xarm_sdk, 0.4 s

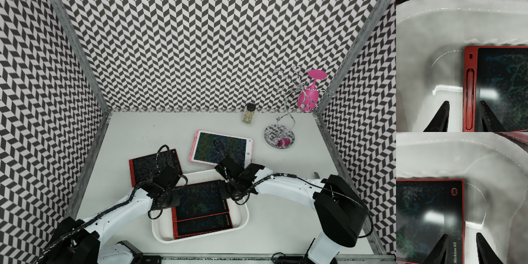R 256 -36 46, 25 18 -95, 19 -97 -13, 33. L 218 190 48, 29 -6 -95, 18 -98 11, 34. Camera -120 75 882, 63 0 -77, 1 -100 0
right.set_servo_cartesian([256.2, -35.8, 45.6, -172.3, -16.0, 9.0])
right.set_gripper_position(309)
left.set_servo_cartesian([218.0, 190.0, 48.5, 173.2, -16.1, 12.6])
left.set_gripper_position(314)

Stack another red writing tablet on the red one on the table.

right.set_servo_cartesian([259.4, -38.3, 45.7, -172.8, -16.6, 8.2])
right.set_gripper_position(308)
left.set_servo_cartesian([218.0, 190.0, 48.5, 173.1, -16.1, 12.7])
left.set_gripper_position(306)
